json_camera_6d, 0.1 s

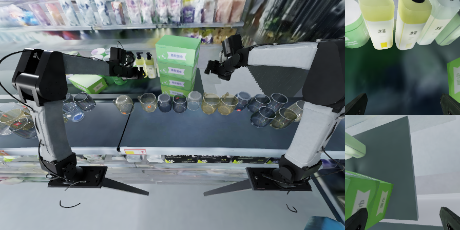R 234 -235 674, -18 -6 98, 95 23 19, 92. L -221 -257 748, 27 -21 94, 96 6 -26, 92. Camera 545, -3 -59 -81
{"right": {"position": [0.234, -0.235, 0.674], "rotation": [0.239, -0.971, -0.018, 0.954, 0.231, 0.192], "gripper": 0.092}, "left": {"position": [-0.221, -0.257, 0.748], "rotation": [0.003, -0.975, -0.221, 0.962, 0.063, -0.264], "gripper": 0.092}}

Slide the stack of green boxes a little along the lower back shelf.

{"right": {"position": [0.220, -0.212, 0.737], "rotation": [0.293, -0.956, 0.007, 0.936, 0.289, 0.201], "gripper": 0.092}, "left": {"position": [-0.196, -0.260, 0.809], "rotation": [-0.003, -0.964, -0.265, 0.944, 0.085, -0.319], "gripper": 0.092}}
